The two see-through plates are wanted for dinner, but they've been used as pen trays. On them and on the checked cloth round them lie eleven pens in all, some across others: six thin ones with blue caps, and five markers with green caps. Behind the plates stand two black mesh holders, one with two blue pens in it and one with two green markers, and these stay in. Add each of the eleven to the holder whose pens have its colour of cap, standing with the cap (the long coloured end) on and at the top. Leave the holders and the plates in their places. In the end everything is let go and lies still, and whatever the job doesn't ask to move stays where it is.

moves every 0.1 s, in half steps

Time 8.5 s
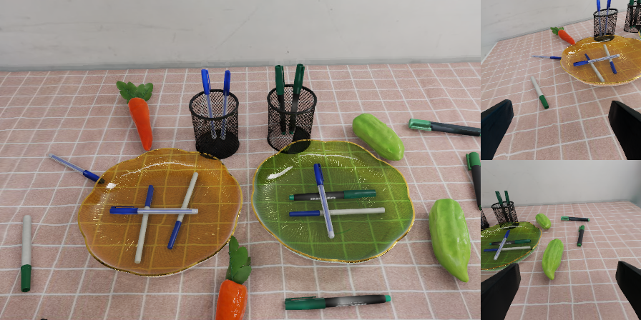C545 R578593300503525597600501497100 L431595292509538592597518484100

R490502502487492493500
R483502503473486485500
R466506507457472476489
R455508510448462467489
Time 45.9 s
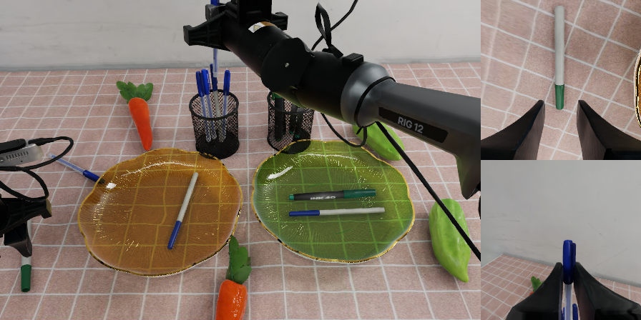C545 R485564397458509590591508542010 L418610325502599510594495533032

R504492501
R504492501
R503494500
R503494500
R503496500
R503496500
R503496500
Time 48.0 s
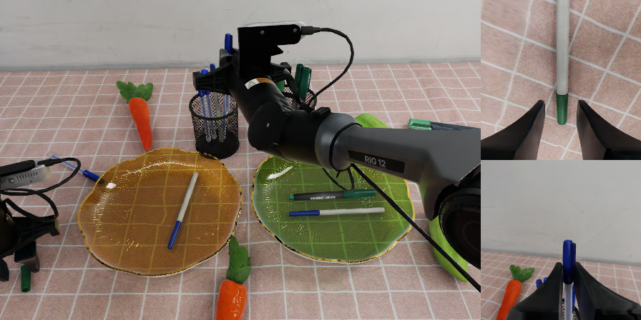C545 R490584398472509596596508528010 L417619324501600509594496534032

R497566497499508499490 L503522497
R496558496 L504518496
R496552496499504499490 L504516496
R494550494 L504514496
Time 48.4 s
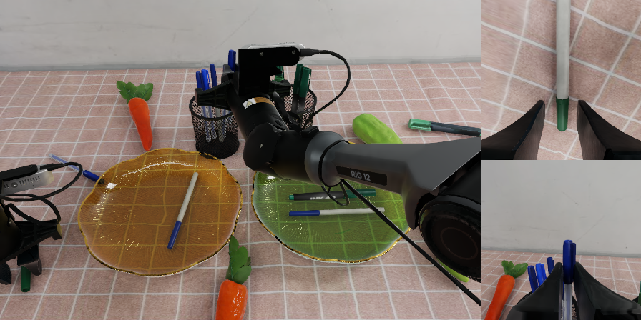C545 R491590398476508597597508523010 L417621324501600509594496534032

R491546495498502496490 L503512494
R491542495 L503510494
R491536495 L504510496
R491536495497502497490 L504510496500500500492
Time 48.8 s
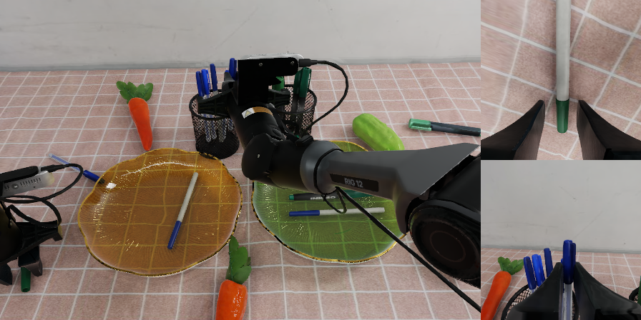C545 R491593398477508597597508522010 L417622324501600509594496534031

R491538495 L504508496500500500492
R491540495 L503506494500500500494
R491532495497500497517 L503504497500500500485
R493524496499500499517 L503504497500500500486
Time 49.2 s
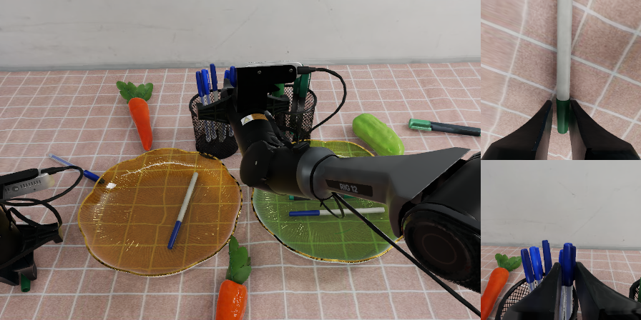C545 R491596398478508597598507521019 L417623324501600509594496534015

R491520495499500499512 L503502497501500499490
R491520495 L503502497500500500491
R491522495 L501502499500502500495
R490522496 L501502499500502500495
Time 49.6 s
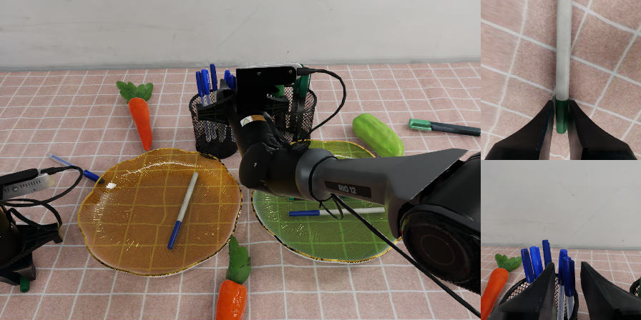C545 R491597398479508597598507521026 L417623324501600509594496535013

R493518496 L501502499499500499495
R494510497
hold
hold
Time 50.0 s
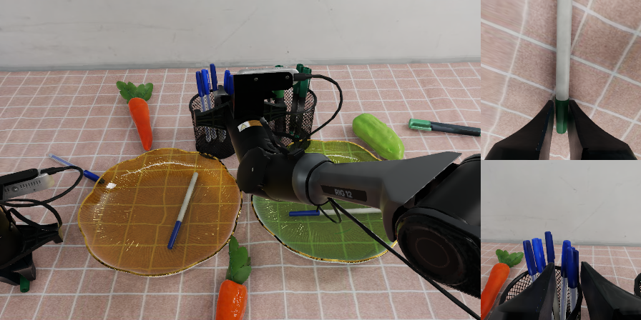C545 R490599397478509597598507521026 L417623324501600509594496535013

hold
hold
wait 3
R502498486497498497500 L500486500
R505496472496498496500 L499470499
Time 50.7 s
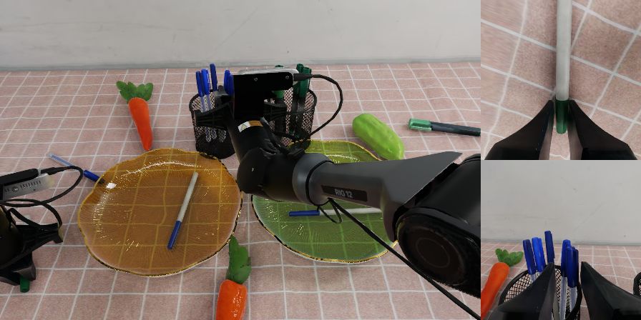C545 R491599397478510597598506521026 L417622324501600509594496534013

R513490449491496492500 L509440508510488495490
R518480434490494490500 L516414518520474491490
R528470427487488485500 L539396540533454479490
R535468426485484481500 L560392556542440468490
